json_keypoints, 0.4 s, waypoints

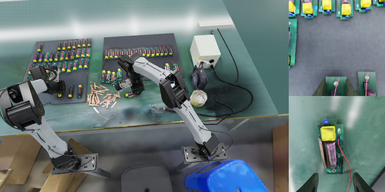R 378 -4 27, -2 -1 -100, 97 22 -2, 55. L 435 435 27, 54 0 -84, 0 -100 0, 30. Camera -134 -18 870, 48 -3 -87, -8 -100 -1
{"right": {"points": [380.1, -2.1, 146.6, 341.8, -12.2, 27.3, 414.6, 4.4, 25.9]}, "left": {"points": [369.9, 435.3, 128.6, 434.4, 410.1, 27.5, 434.6, 460.1, 27.5]}}

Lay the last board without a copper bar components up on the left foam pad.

{"right": {"points": [375.8, -4.8, 134.9, 338.2, -14.7, 15.3, 411.3, 2.1, 14.5]}, "left": {"points": [366.6, 433.7, 119.7, 431.3, 417.4, 18.7, 431.4, 449.3, 18.7]}}
